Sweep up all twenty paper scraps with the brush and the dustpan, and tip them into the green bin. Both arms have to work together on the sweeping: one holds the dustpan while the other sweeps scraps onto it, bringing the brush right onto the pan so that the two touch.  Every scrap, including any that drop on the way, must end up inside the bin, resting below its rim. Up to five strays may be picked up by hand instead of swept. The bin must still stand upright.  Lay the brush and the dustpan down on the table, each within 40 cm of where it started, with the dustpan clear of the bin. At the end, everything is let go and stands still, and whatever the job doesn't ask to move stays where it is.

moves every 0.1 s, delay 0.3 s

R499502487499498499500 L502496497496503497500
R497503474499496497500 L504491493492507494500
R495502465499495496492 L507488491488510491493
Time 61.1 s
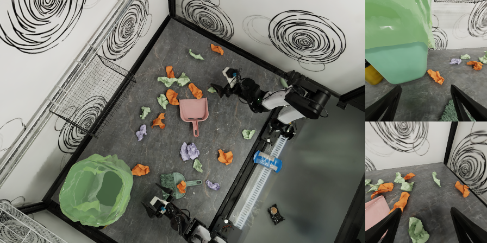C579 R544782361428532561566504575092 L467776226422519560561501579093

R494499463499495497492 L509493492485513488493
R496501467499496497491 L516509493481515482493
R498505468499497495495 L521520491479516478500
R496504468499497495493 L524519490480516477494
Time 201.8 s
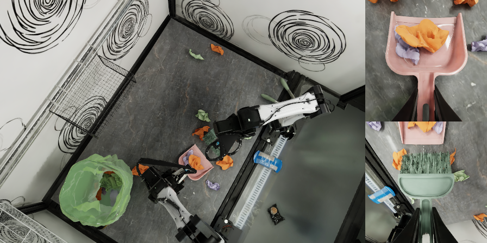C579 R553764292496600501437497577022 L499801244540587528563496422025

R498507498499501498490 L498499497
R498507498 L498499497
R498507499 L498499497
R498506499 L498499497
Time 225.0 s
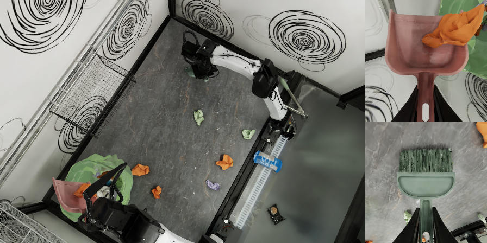C579 R527781362505600502594495534022 L426703212416552485554584488025

R509486456500503506490 L498475505484496512490
R507488458501503506490 L497478500491495511490
R504490464501504506490 L504471499506497511490
R502490469501504506490 L510467502517501511490
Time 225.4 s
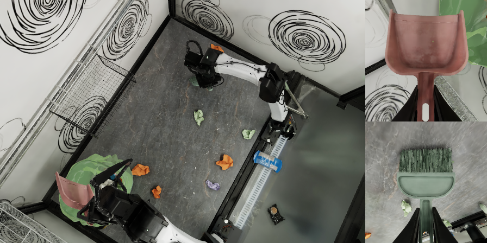C579 R532780349508600498594494534022 L427700216412543478548581467025

R504491469501504506490 L517465507525504510490
R506492465501504505490 L524461510530507509490
R508491461501504505490 L531464513532509505490
R507491460501504505490 L534469517532511502490
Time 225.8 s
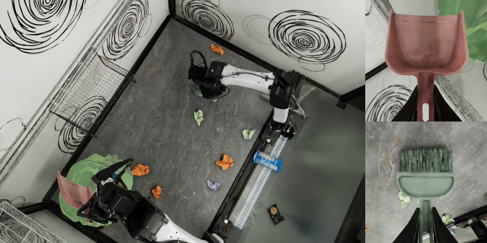C579 R536780337507600498594494534022 L427699217412542478547580464025

R508492460500504505490 L536481522530513498490
R508493461500505505490 L536491525528514495490
R509493460500505504490 L535503527524513491490
R510493459500505504490 L532511528521513489490
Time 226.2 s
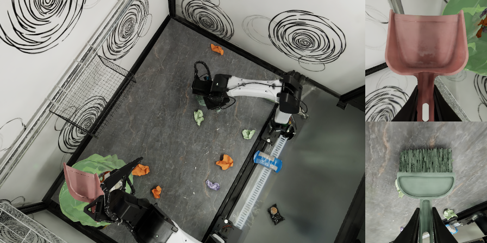C579 R540780324506600499593495535022 L434696221412547496547586478025

R507493467500505504490 L525508525517510492490
R506489471499505504490 L523512522513508492490
R505485473499506504490 L522512521512508492490
R506483473499505504490 L522513520511508492490
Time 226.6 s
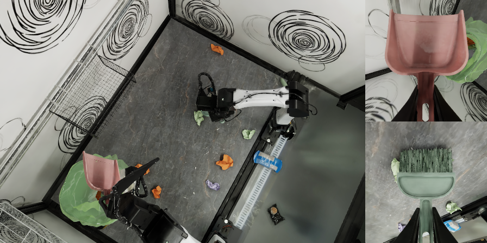C579 R544780311506600499593495536022 L443702227420558516556581485025

R505473485499503503490 L522515519509508492490
R504465499500502502490 L522517520508508492490
R501458508 L522517520507508492490
R503464516501496502490 L521519519507508492490
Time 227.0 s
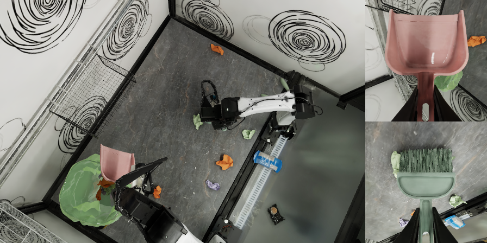C579 R545778303503600499594497535022 L449713233432569525567572483025

R509473522503490501490 L521519519506508492490
R513483522504487499490 L519516518506507494490
R511486522504483500490 L518515519506507494490
R509488523504480502490 L518517519506508494490
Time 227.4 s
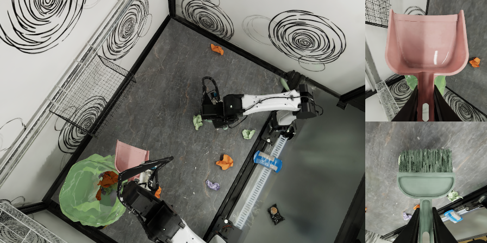C579 R545769305502600499594498535022 L456725237446578530575561476025

R508489522504480503490 L515514519506507495490
R508490522504480503490 L515516520505508495490
R508493522504479502490 L515518522505509494490
R507494522504480502490 L514522521504509494490
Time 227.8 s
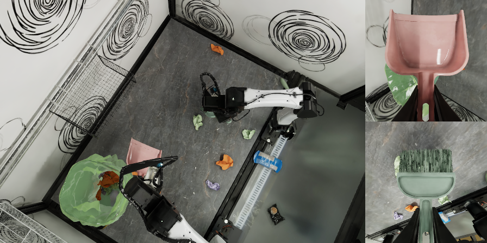C579 R548768311504600501588496548022 L462736240460586532581550469025

R507494523504478502490 L515527521504509492490
R506493523504477503490 L517530523504510491490
R505493522503479504490 L515528522504509492490
R505493522503478503490 L517528522504510491490
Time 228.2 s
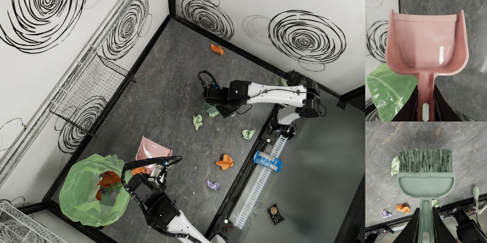C579 R550767318503600503577496563022 L468745243472590535583540462025

R505494521502477503490 L517528521504510491490
R504494519502479503490 L516527521504509491490
R504494517502480503490 L516525519504508492490
R503494514502483503490 L513520518504507493490
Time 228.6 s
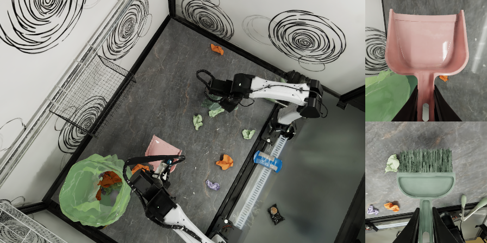C579 R552767324502600503564496577022 L473756246487593535584529455025

R502494512502485503490 L511516516505506494490
R502494510501488503490 L509513515504506495490
R501494508501490503490 L509511513504505496490
R501494507501492503490 L508509512504504497490
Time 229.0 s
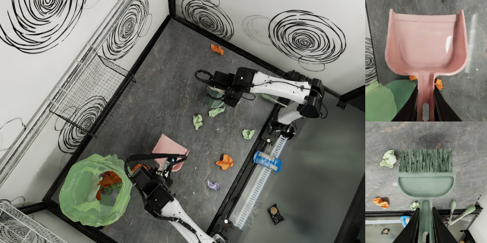C579 R554767329502600503550496587022 L478764248499594535584520449025

R500494505501493503490 L508508511504504498490
R500494504501494504490 L506507510503503498490
R498495501500496503490 L502504507502502500490
R497496498499498502490 L499502504
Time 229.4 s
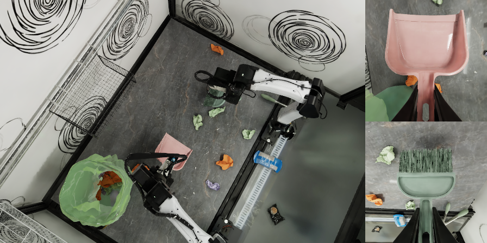C579 R555767332502600503542496591022 L480768250505593536583516447025

R496496496498499502490 L498500503502500501490
R496496497 L499500503
R497496498 L500500504
R497496498 L500500504
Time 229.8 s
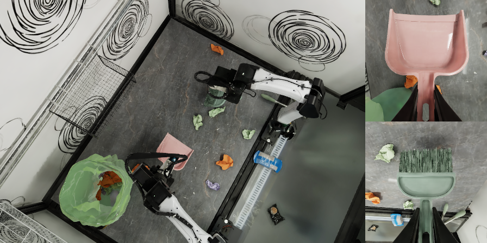C579 R555767332502600503539496592022 L481769250506593536583515446025

R497496498 L500500504
R497496499 L500500505
R497496499 L500500505
R497496499 L500500505
R497496499 L500500504
R497496499 L500500504
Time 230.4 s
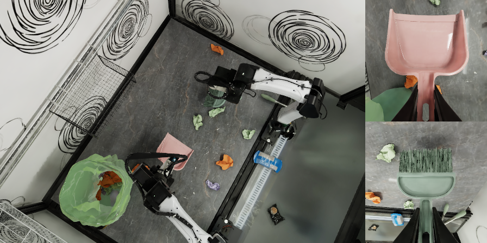C579 R555767332501600502538497592022 L481769250506593536582516446025

R498496500 L500500504
R498497500 L500500504
R498497500 L500500504
R498497500 L500500504
R498497501 L500500503
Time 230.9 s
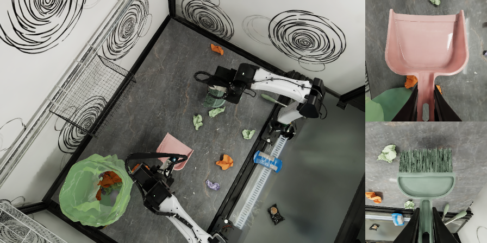C579 R555767332501600502538498592022 L480769250506593536582516446025

R499497501 L500499503
R498497500 L500499502
R498498500 L500498502
R498498500 L500498502
R498498500 L500498501
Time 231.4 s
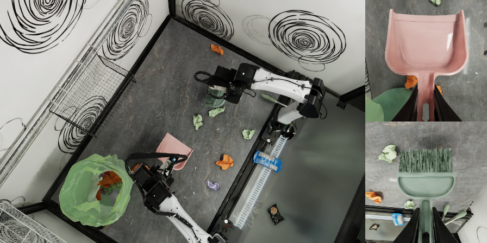C579 R555767332501600502538498592022 L480769250506593537582516446025

R498498500 L500498501
R498498500 L501498502
R499498501 L501498502
R499498501 L501498502
R498498501
R501497505500493501490 L504503513502505497490
R504497511500487501490 L508508525502510494490
R506497515499480501490 L512516534502513491490
R506497517499475501490 L514518536501514489490
R506498517499471500490 L515518534501513488490
R506500517498470500490 L513517533501513487490
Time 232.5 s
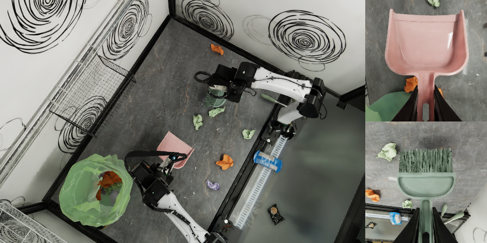C579 R556767334501600501533499595022 L481772254510593536581514442025

R508501517498469499490 L513518533502512488490
R509501516498469499490 L514519531501512487490
R509500515498469500490 L514523524500510490490
R508500515498470501490 L512526518499507493490
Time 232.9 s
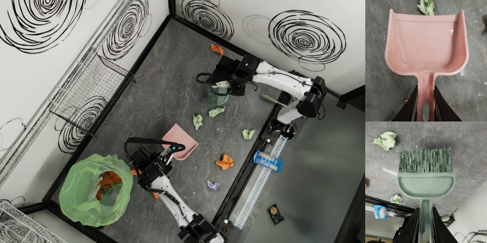C579 R558766340500600500509500600022 L483780265525591534574505433025

R508501515499471501490 L511531508497504497490
R508502515499471501490 L507533504496501500490
R508502516499470501490 L505533502496500502490
R509503519499469502490 L503533500495500503490
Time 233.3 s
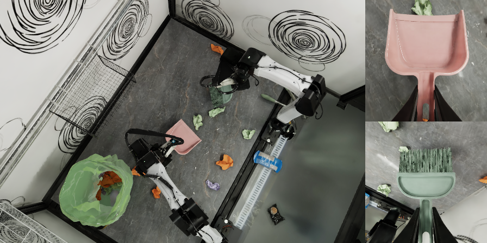C579 R561767346500600499483501598022 L485790272535589530568498427025

R509503519499469502490 L500524500496500503490
R508503519500469502490 L499514499497499503490
R509510514500472499490 L499507498497499502490
R510517510500476497490 L500505497497499502490
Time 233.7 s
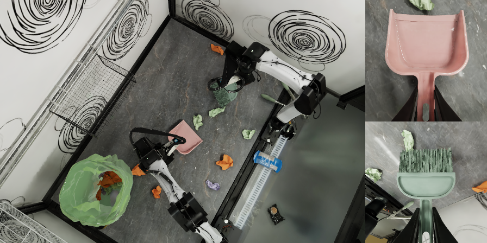C579 R565768351500600498458502591022 L487799273535589528567497426025

R506526504501483495490 L500504496496499501490
R504534499502489494490 L500504496496499501490
R498534494503494494490 L500504496496499501490
R491530491504496495490 L500504496496499501490
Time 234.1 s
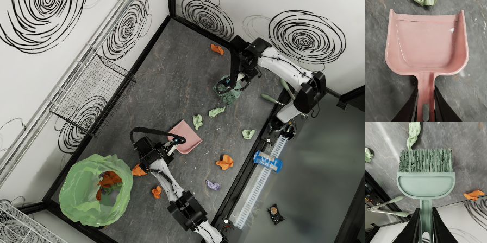C579 R567770356500600498437501578022 L486800274535589529567498426025

R481518486504498498490 L500504496496499501490
R476509483504501499490 L500504496496499501490
R474504478503503499490 L500504496496500501490
R474502474502504498490 L500504496496500501490
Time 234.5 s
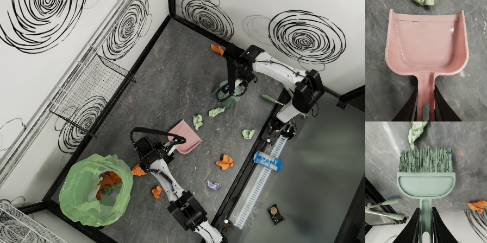C579 R565779353504600500430503572022 L486800274535589529567498426025

R473500474502505498490 L499504497497500502490
R473499474502505499490 L499504497497500502490
R474499473501506499490 L499504497497500502490
R475500473501506498490 L499504496497500501490
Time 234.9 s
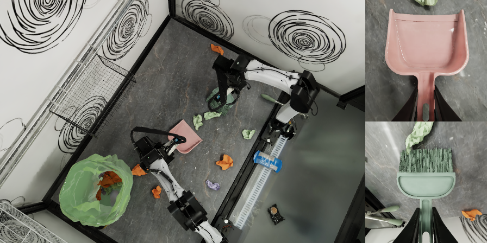C579 R556780345504600502428502569022 L486800274534590529567498426025

R475500472501506498490 L499504496497500501490
R475501472500505498490 L499504496497500501490
R476501471500505498490 L499504497
R475500472500505498490 L499504496
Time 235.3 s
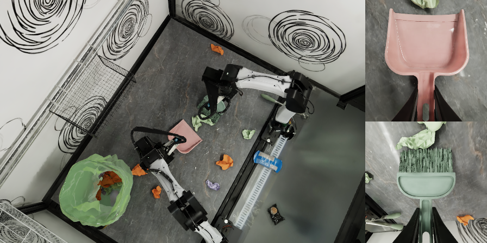C579 R546780336503600503428500570022 L487800274534590528567498426025

R476499471500505498490 L499504496
R477498472500505498490 L499504496
R479498473500505498490 L499504496
R480498473500505498490 L499504496
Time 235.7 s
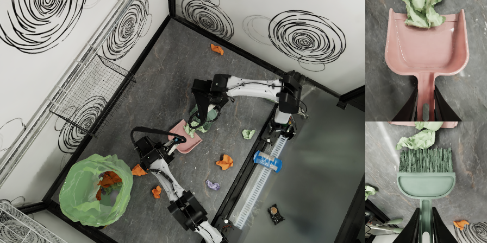C579 R536780327503600503428500570022 L487800274534590528567498426025

R483501476499504498490 L499504497
R484504477499503498490 L499504497
R481508475 L500503498
R477511472497501501490 L501503498
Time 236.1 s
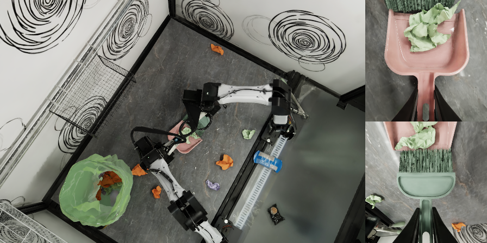C579 R528779319504600505430500572022 L486800274533590528567498426025

R482501480496500504490 L502501499
R490491490496499506490 L503500500501501498490
R503482504497500505490 L503499501502501498490
R512474512499500503490 L503497501503501497490
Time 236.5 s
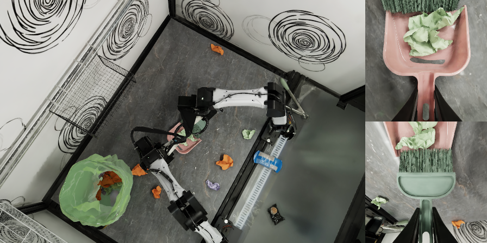C579 R524777315506600506431500573022 L486801273532591527568498427025

R522470517 L503496501503501497490
R529470520500500500490 L503495502504501496490
R533474520 L503494502504501496490
R534481519500499497490 L503493502504501496490
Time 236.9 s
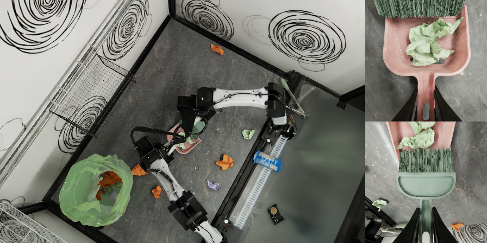C579 R524775315503600504431499572022 L486801273532591527568498427025

R528488513500498497490 L503493502505501496490
R524489511500498498490 L503493502505502496490
R521490509 L503492503505502496490
R520490509 L504492503505502496490
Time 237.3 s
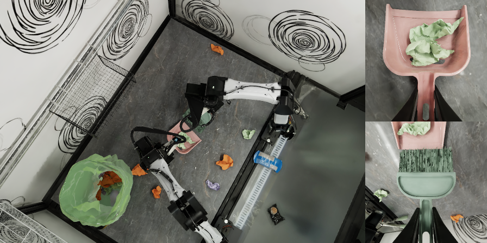C579 R530768322501600504432498573022 L486801273532591527568498427025

R519490508 L504491503505502496490
R517491507 L504491503505502496490
R515494504 L503491503505502496490
R510497501 L502493502505501496490
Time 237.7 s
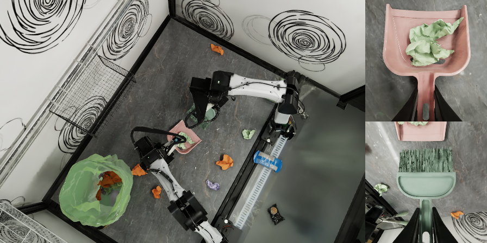C579 R534765325502600504432499573022 L486801273532591526568498426025

R506500499 L501494502504500497490
R503503499499499498490 L500496501503500497490
R502503499 L500497501503500497490
R502503499 L500497501503500497490
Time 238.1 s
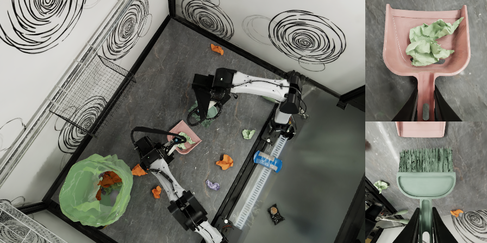C579 R536764327502600504431499573022 L486801273532591526567498426025

R502503499 L500497501503500497490
R502503499 L500497501503500497490
R502503499 L500497501503500497490
R502503499 L500497501503500497490
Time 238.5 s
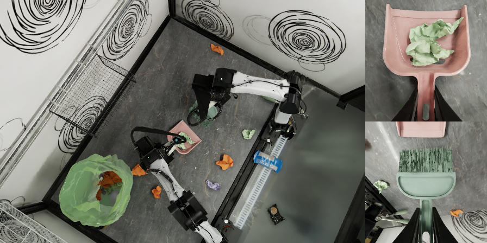C579 R536764327502600504431499572022 L486801273532591526568498426025

R502503499 L500497501503500497490
R502502499 L500497501503500497490
R502501499 L501496502503500498490
R502501499 L501496502
R502501499 L502496503
L503496503
L503496503
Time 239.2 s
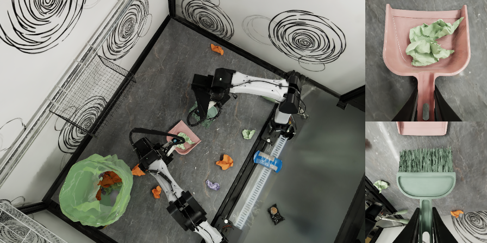C579 R536765327503600503431500572022 L485801273533590527568497427025

L502497503
L502496503
L503496503
L503496503
L502497503
L503497503
R509498492500503501490 L509493496503505498490
R517496484500505503490 L516490489505509497490
R524495478500507504490 L523489479505513496490
R524490474500509507490 L528488471504516496490
R523491474500510508490 L529487468504518497490
R522495475500511507490 L529486467504519497490
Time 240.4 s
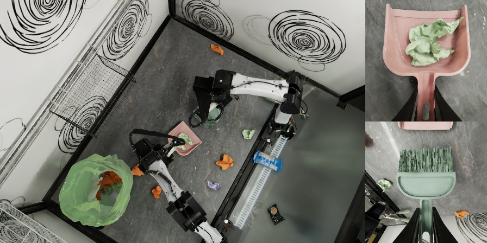C579 R541767325507600502432503573022 L486801271536589528565497424025

R521498476500511506490 L528485467504519498490
R520498476500511506490 L527484468504519498490
R521498476500511506490 L524487472503519502490
R521498475500512506490 L520489476503519506490
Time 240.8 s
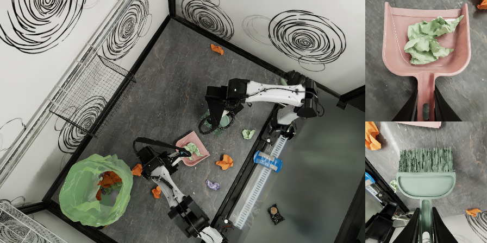C579 R551766316505600501436502577022 L494802261544587521552495415025

R522498475499512506490 L515493483500514512490
R523498476499512505490 L511496490498510517490
R525499475500513504490 L507496498499506515490
R527499474500513503490 L502496500500504511490
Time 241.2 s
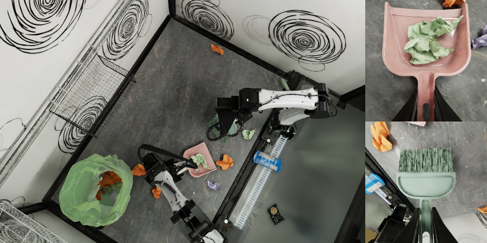C579 R560767308504600501442501581022 L501802251548587514538494408025

R529500473500514502490 L498497500500501507490
R530500474500515502490 L498497499500500505490
R530500474500516502490 L497497499500500505490
R530501474500516502490 L497497499500500505490
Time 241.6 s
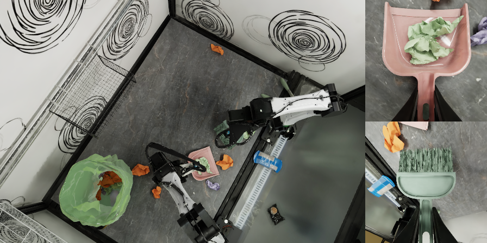C579 R567767301501600501447500585022 L504801250540591510532496405025

R528501474500517502490 L497497499500500505490
R528502475500517502490 L497497499500500505490
R520509478500517501490 L497497499500500505490
R513516480501516500490 L497497499500500505490
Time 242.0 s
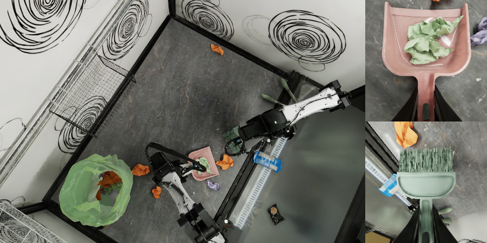C579 R580768291502600502453499588022 L504801250540591510532496405025

R502525487502513499490 L497497499500500505490
R494531490502509499490 L497497499500500505490
R481527489500507501490 L498497500500500504490
R472520486498504503490 L499498500
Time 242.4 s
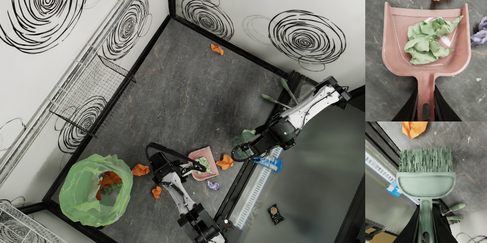C579 R588771284505600504462498592022 L504801250539591510532497405025

R460510482496503505490
R454503481496502506490
R448501479496500507490
R446500478496498507490
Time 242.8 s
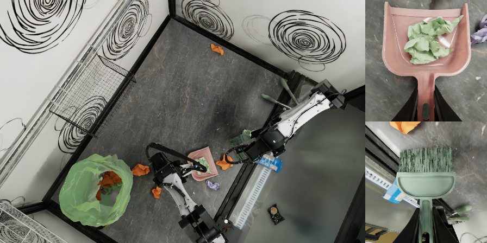C579 R586780282511599508467496594022 L503801250537592510532497405025

R448497480497498506490
R451495482498498506490
R455494484498498505490
R458494486499498505490
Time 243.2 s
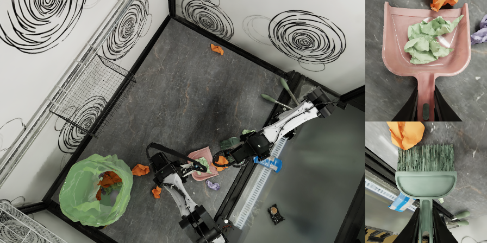C579 R575781278511599507469497595022 L503800250537592510533497405025

R460498488499499506490
R463501489499499506490
R480489495498500507490 L500500501500501499490
R493478499498500508490
